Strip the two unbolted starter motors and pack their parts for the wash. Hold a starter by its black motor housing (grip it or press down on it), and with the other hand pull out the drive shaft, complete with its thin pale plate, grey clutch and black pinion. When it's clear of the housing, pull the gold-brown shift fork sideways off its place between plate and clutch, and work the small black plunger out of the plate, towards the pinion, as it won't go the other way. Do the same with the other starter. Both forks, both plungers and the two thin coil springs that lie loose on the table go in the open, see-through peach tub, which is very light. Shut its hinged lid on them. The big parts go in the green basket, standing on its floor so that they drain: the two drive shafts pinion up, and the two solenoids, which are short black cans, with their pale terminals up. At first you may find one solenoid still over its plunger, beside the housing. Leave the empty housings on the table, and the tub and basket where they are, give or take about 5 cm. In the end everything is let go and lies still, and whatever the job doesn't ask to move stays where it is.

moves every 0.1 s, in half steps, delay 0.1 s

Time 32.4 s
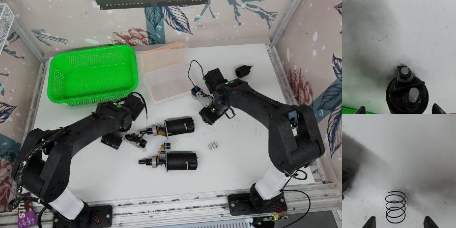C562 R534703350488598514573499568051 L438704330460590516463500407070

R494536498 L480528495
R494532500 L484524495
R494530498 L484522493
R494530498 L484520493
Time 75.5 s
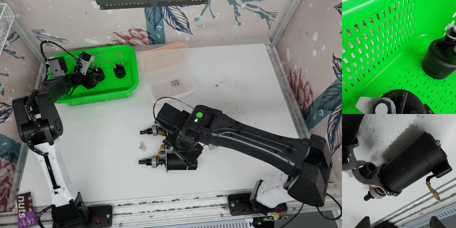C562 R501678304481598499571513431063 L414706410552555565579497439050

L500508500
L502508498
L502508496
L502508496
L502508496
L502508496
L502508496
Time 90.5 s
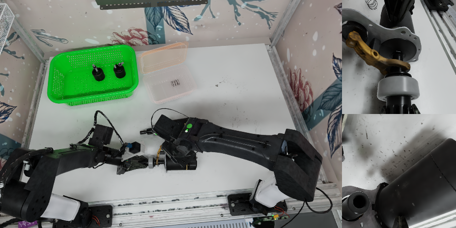C562 R496696306478597502569517430000 L471706302585551492500483401025

R515530491495498488500 L463484490
R521528491495500486500 L462480492
R525528489495500484500 L464474494
R531524488495500484500 L468454494
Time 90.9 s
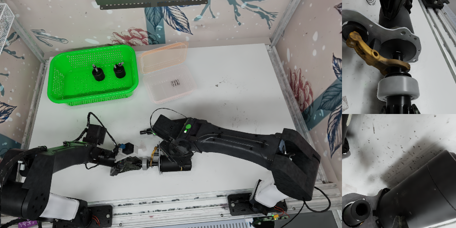C562 R494696307475597502569519430000 L465706301585552490500482402026

R537520484495500482500 L474436494
R543500481495500484500 L484414503506500496490
R543478477493498486500 L492400508506502494490
R539454478493498488500 L501410514507500490490
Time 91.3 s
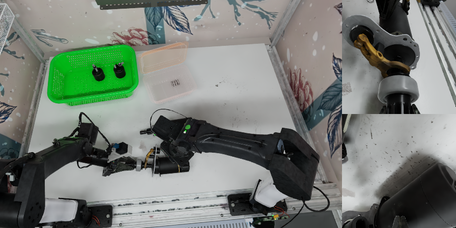C562 R496697307478598503569518429000 L460699300582557490501482402025

R535436478493498490500 L507422516505500486490
R525426483494498494500 L511436515505498484490
R508422492 L511444515503498484490
R494422500502498508500 L511450513505498484490
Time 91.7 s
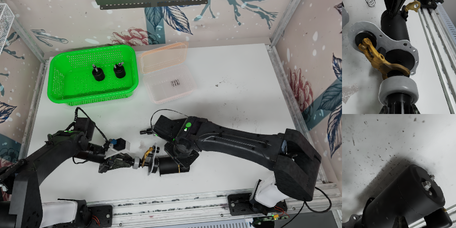C562 R501693304488599498570508429000 L459695301581557489500481402025

R488428503503498510500 L511452515507498484490
R486434505503498510500 L511456515507498484490
R486438505503498512500 L511456515507498484490
R486442505503498512500 L513458517509498485490
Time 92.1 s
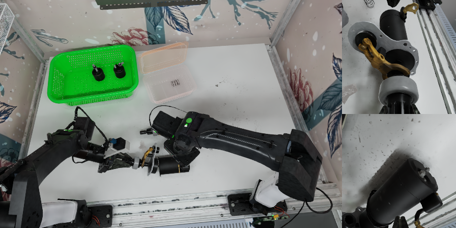C562 R501688304488599498570507429000 L459694301581557488499481402025

R486444505503498510500 L513458517509496485490
R484444505503498512500 L511462515507496484490
R484448507503498512500 L511468511505496484490
R486458505503498510500 L512476507501498486490
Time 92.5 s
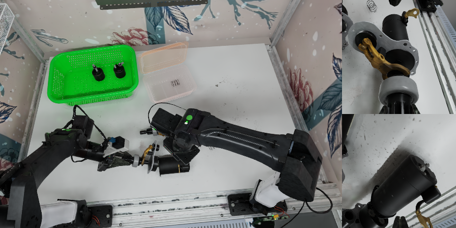C562 R501685305488599498570508429000 L460691302582556491500484401025

R488462503503498510500 L510484503499500490490
R486466503503498510500 L506490502500500494490
R486466503503498510500 L504494500
R486466505503498512500 L504496498
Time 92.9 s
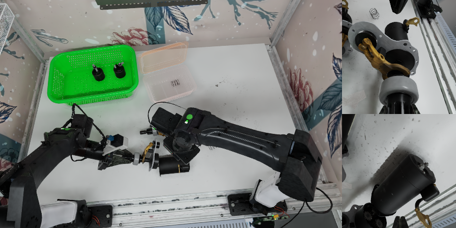C562 R501684305488599498570507429000 L460689303584554491500484401025

R486470503503498510500 L504496498
R492478502502498508500 L502496498
R496484500502500506500 L502496500
R498488498 L502496498
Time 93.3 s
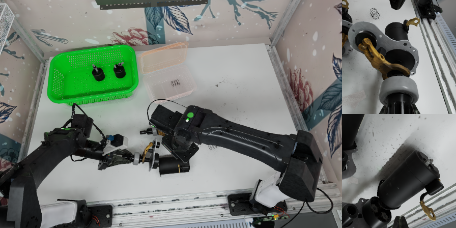C562 R499681306484599500570511430000 L460689303584554491500484401025

R498494498 L504496498
L502496498
hold
hold
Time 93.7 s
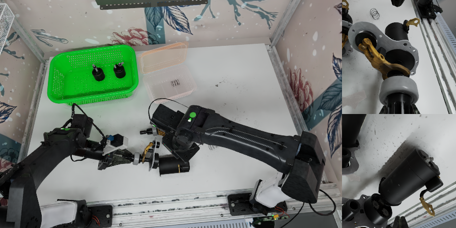C562 R499680305483599500570512430000 L460689303584554492500484401025

L504498498
R510490503498504508540 L498496496506500502490
R520478503497506516540 L492492494512500507490
R533462514494510528526 L485486491521502517490
R543456525494512536500 L479486487524502527490
R531454544492510540500 L473490488526502538490
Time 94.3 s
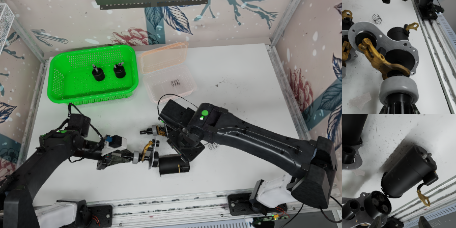C562 R504673307472596500564519426040 L460684303583555497500495400025

R513456553492508542500 L470494494527500546490
R496474540492500530500 L474504502520500539490
R479472545494498530500 L477500519522498539490
R467462558496500534500 L478496533526496540490
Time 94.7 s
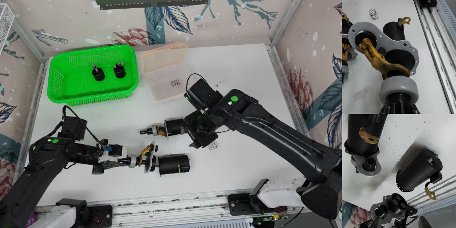C562 R508668314457590498555525421040 L458682299576565501497505400025

R464462564498502532500 L480492537528494540490
R462470574498504530500 L483486545530492538490
R454472571496502528500 L485484551532492538490
R449472577496502528500 L485484557534490538490
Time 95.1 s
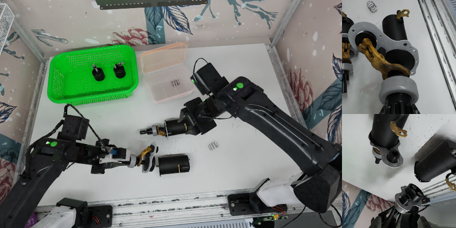C562 R504661324445584498548530418040 L458680299568573504493513401025

R447474581498502530500 L486476567540490542490
R447476581498504528500 L488468575547488545490
R458484564499502524500 L491460584553488547490
R469490548499502518500 L491456592557484547490
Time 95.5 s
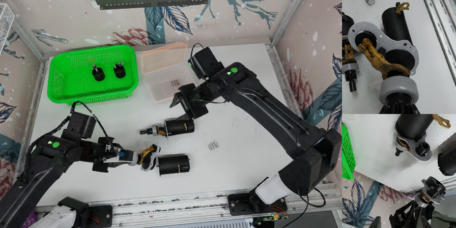C562 R497657335436577499543534416040 L460677301557582509485522404025

R482498529499500512500 L494452606561482548490
R487500521500500508500 L497448618563480548490
R489504519500500506500 L506444635567478548490
R491506519 L512442643570476544490
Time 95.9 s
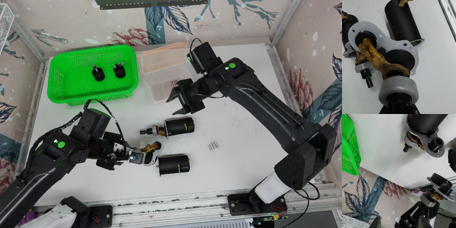C562 R496656336433575498542535416040 L463673305543589519474532409025

R491508519 L504444632564474534490
R493508518 L502440630564474528490
R493506516 L504436628565474524490
R495502510 L509432627565476524490
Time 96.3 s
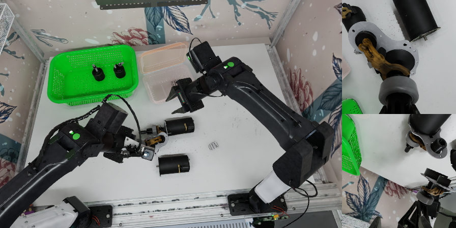C562 R495657338433574498541535416040 L466672311530591527467537413025

R496500506 L511432623563476520490
L503434614559476516490
L501434610559476512490
L502434606559476512490
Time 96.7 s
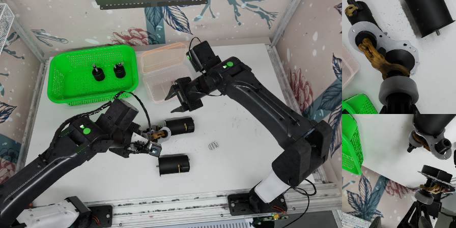C562 R495657338432573498541536416040 L468671315525592532463539416025

L506434605559478512490
L510432607559478512490
L510430607560476510490
L508430607560476508490
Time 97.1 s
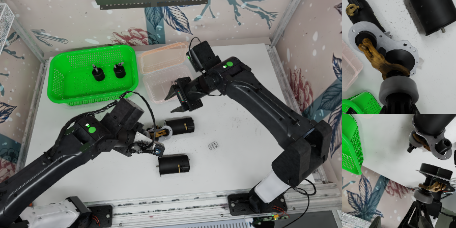C562 R495657338432573498541536416040 L470671317521591535460540418025

L502430602558474505490
L498432598556474505490
L496432596554474503490
L496434594554474503490
